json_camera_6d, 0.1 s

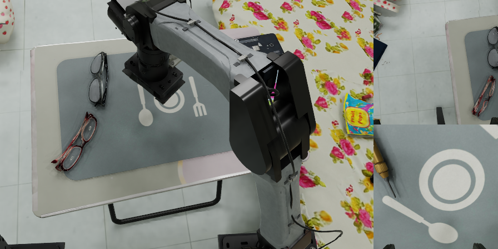R -72 -75 729, -8 37 92, 76 62 -18, 64. L -368 -105 444, -12 -11 99, 99 -4 12, 92. Camera 714, 12 -39 -92
{"right": {"position": [-0.072, -0.075, 0.729], "rotation": [0.643, -0.689, 0.335, 0.761, 0.623, -0.181], "gripper": 0.064}, "left": {"position": [-0.368, -0.105, 0.444], "rotation": [-0.025, -0.994, -0.110, 0.993, -0.037, 0.116], "gripper": 0.092}}

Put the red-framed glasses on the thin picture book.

{"right": {"position": [-0.143, -0.042, 0.692], "rotation": [0.539, -0.739, 0.405, 0.829, 0.550, -0.099], "gripper": 0.062}, "left": {"position": [-0.368, -0.105, 0.444], "rotation": [-0.024, -0.993, -0.111, 0.993, -0.037, 0.115], "gripper": 0.092}}
